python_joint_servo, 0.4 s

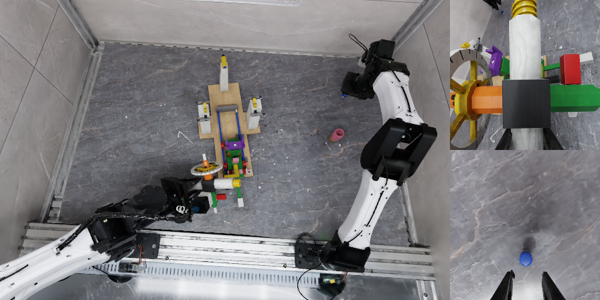R joints -10 139 123 -50 2 4, 560 -408 56, 37 -10 -92, -25 -97 0, 31. L joints -54 37 19 -13 -5 40, 168 94 140, 56 -65 -51, -79 -23 -57, 26. Camera 23 20 829, 34 1 -94, 6 -100 1
right.servo_j([-0.166, 2.432, 2.143, -0.880, 0.037, 0.067])
right.gripper.move(0.031)
left.servo_j([-0.949, 0.652, 0.327, -0.226, -0.089, 0.692])
left.gripper.move(0.026)

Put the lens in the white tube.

right.servo_j([-0.166, 2.440, 2.153, -0.901, 0.034, 0.069])
right.gripper.move(0.030)
left.servo_j([-0.921, 0.644, 0.271, -0.003, 0.056, 0.583])
left.gripper.move(0.012)
